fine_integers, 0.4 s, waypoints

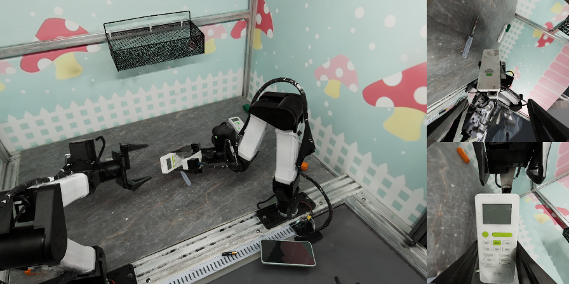R 273 -21 120, 40 91 -13, 51 -10 86, 54. L 240 87 179, 18 -95 -25, 46 -14 88, 93. Camera -416 156 759, 71 -33 -63, -43 -90 -1
27297,-2087,12017,-10475,-20617,-20156,5426,24012,8665,17888,17361,5633,-1800,9320

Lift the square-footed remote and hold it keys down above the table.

27845,-1843,13897,-10037,-20369,-21118,4358,23980,8626,17759,17375,5656,-1848,9320
